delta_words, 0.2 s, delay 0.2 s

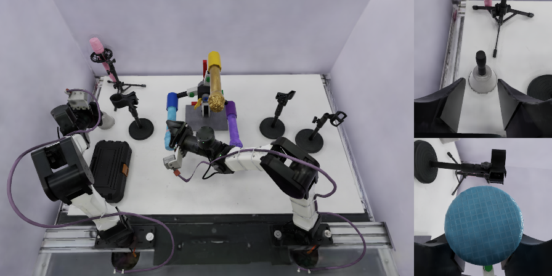R -143 760 499, -90 14 41, -15 -99 1, 39. L -468 817 609, -3 34 94, 100 0 3, 50. Camera 948, -1 86 51, 100 1 0

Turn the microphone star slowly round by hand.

R right 12 down 23 tipnear 1 tipright 2 close 39 L tipaway 0
